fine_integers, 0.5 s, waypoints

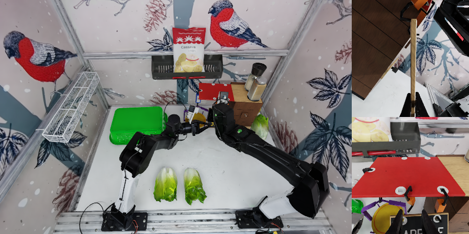R 419 -139 325, 96 -13 -24, -14 -99 0, 26. L 389 -100 216, 7 -99 8, -79 -1 61, 5. Camera -130 67 884, 66 0 -75, -2 -100 -1
41859,-13882,32472,24074,-1663,18805,2621,38903,-10026,21585,14096,-6339,7844,468

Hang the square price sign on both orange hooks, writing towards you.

42980,-13778,32358,24056,-1578,18916,2574,38615,-9956,22027,14004,-6318,7990,0
